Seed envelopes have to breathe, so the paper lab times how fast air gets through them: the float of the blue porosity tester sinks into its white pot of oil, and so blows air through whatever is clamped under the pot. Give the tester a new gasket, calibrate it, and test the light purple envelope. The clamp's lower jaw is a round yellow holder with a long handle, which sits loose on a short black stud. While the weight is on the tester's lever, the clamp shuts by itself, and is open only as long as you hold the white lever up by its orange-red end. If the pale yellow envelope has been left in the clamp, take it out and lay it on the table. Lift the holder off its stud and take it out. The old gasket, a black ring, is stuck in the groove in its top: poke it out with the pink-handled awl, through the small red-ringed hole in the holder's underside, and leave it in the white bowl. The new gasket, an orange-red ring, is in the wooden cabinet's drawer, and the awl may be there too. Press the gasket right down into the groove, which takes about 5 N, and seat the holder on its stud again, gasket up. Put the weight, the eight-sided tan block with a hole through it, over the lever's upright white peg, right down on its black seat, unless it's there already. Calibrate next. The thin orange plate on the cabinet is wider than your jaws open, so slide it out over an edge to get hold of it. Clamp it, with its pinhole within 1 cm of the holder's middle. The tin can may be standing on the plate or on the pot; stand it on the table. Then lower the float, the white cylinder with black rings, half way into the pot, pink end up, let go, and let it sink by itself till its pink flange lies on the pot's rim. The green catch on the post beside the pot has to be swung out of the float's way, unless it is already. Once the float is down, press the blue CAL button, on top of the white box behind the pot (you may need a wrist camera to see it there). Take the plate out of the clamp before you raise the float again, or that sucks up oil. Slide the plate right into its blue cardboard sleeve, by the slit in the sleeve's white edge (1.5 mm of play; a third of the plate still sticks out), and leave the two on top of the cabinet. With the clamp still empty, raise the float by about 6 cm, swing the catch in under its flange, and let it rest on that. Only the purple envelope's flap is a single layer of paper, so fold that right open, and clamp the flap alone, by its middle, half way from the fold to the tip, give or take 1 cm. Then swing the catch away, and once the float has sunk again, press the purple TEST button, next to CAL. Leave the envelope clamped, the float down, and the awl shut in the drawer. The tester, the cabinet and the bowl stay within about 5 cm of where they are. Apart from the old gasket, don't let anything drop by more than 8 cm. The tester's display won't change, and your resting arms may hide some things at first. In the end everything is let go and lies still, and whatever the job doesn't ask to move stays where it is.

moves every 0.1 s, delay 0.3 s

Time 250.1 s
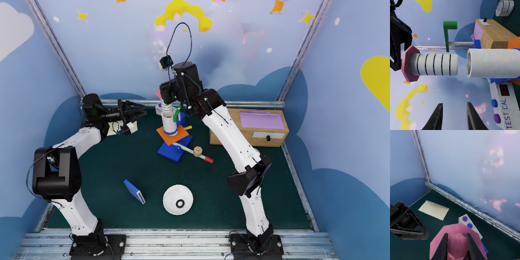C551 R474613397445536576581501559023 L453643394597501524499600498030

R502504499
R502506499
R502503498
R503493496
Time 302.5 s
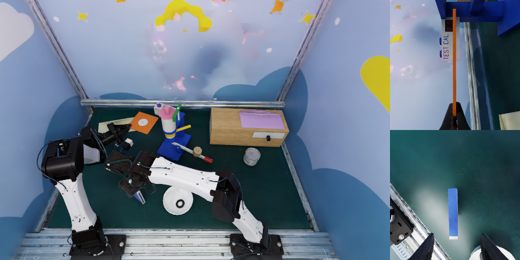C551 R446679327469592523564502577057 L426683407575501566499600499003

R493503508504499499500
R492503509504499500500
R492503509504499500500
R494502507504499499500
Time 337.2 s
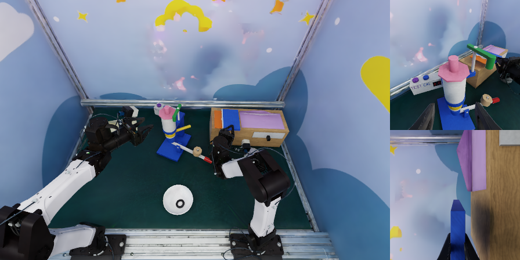C551 R550671396546502589497600499013 L460643376569515571572500431050

R495511501496497499490 L512492511502500499500
R495511501496497498490 L512491510
R496511501496498498490 L510489510504500499500
R497511500496498499490 L510485511505500499500
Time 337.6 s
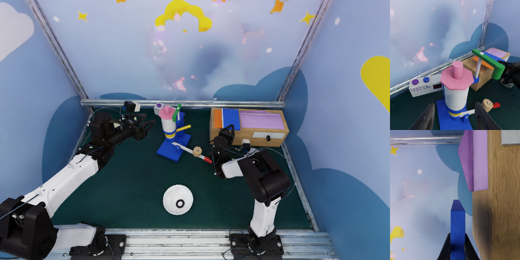C551 R550670396546501589496600500013 L462642379568516572573497432050

R498510500497499499490 L508482509506500499500
R499507499 L506485506505500500500
R500504499 L504488503505500501500
L503488503505500500500
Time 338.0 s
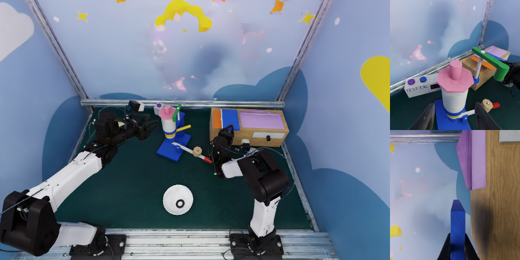C551 R549671397544503590497600499013 L465644381568518571573496432050

L503488503505500500500
L503488503505500500500
L503488503505500500500
L503489503504500500500
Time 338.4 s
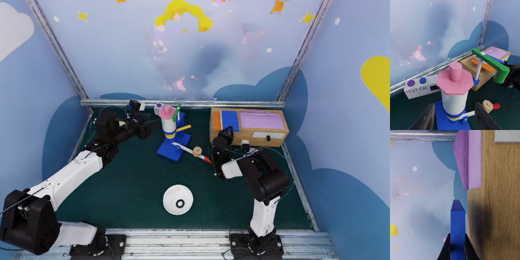C551 R549673397544504590498600497013 L465644381568517571573496432050

L503488503505500500500
L503489503504500500500
L502490503504500500500
L501494502
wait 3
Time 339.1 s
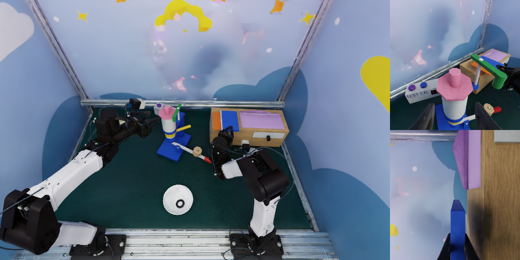C551 R549673396544504590498600497013 L466641382568515572573498431050

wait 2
R501508500
R502517500500499500490
R504525501498499499490
R506527502497500499490
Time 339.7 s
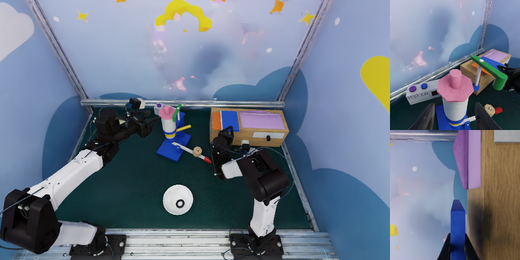C551 R549673396544504590497600497013 L466641382568514572573499431050

R506520501
R506516501499500499490
R506518500497500498490
R505519500496500497490
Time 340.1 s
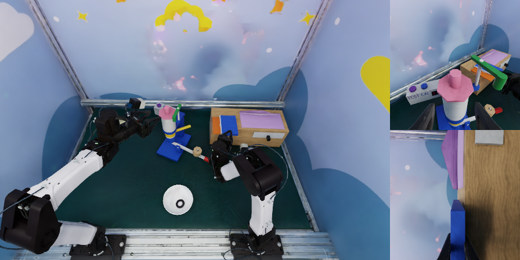C551 R549680396543506590498600495014 L466641382568514572573499431050

R503510504497501498490
R502500508499501499490
R502500508
R502501508
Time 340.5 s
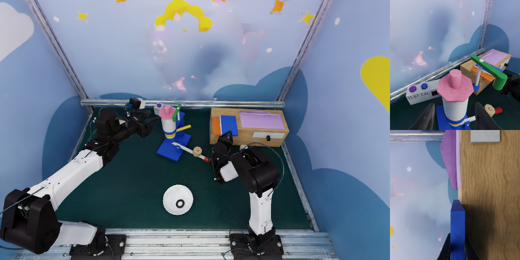C551 R550681396543503590496600498014 L466641382568514572573499431050

R503501506498501498527
R503501506498501498527
R503501506498501498520
R503502505
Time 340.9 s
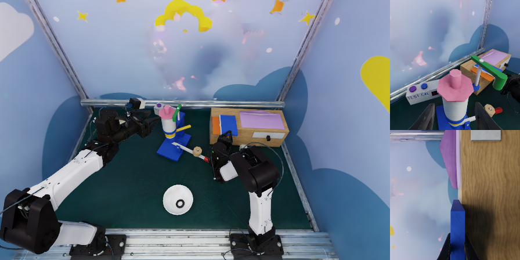C551 R549681397543503590496600498014 L466641382568514572573499431050

R503504503497500498500
R501507502497500498500
R493504488498492498500
R486501474499485498500
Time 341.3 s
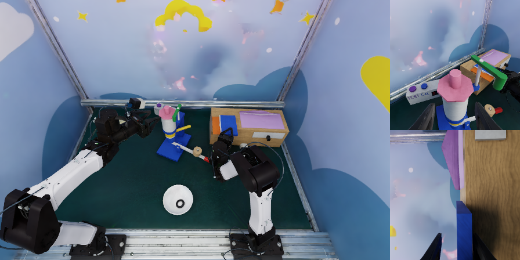C551 R550680398544502590496600500039 L466641382568514572573499431050

R487498474500486498500
R492490472502489500500
R495488473503491500500
R498492475502493500500
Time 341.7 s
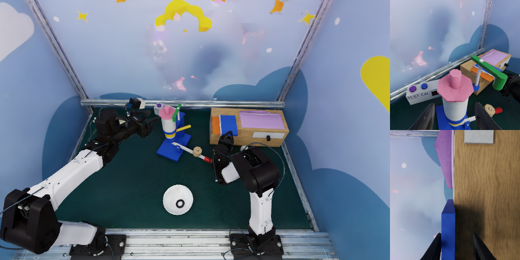C551 R550684395540506591498600494039 L466641382568514572573499431050

R498490485496495479500
R496488493491496458500
R496488495485496441500
R496489495483497432500
